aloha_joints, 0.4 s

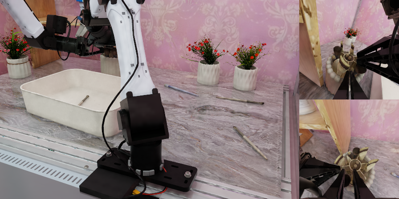R joints 45 119 89 -2 24 18, 464 56 160, 83 25 -51, 26 -96 -4, 20. L joints -8 119 61 42 55 -4, 468 96 132, 42 -89 -16, -84 -45 30, 4. Camera -438 -509 378, 84 38 -39, 41 -91 0
[-0.145, 2.082, 1.070, 0.732, 0.964, -0.067, 0.04, 0.782, 2.072, 1.550, -0.036, 0.418, 0.309, 0.21]

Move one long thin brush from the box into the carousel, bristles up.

[-0.145, 2.099, 1.068, 0.703, 0.963, -0.070, 0.05, 0.800, 1.845, 1.409, -0.254, 0.403, 0.451, 0.21]
